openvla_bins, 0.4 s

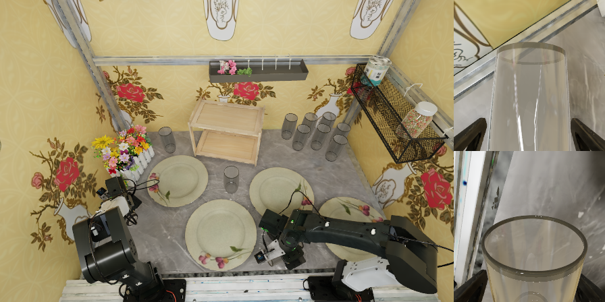R 198 359 809, 2 64 77, -42 -70 58, 90. L -422 249 914, -41 36 84, 53 -65 54, 90. Camera 887, -1 -64 -77

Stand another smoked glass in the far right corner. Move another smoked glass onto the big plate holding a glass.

128 128 128 128 128 128 254 128 128 128 128 128 128 254
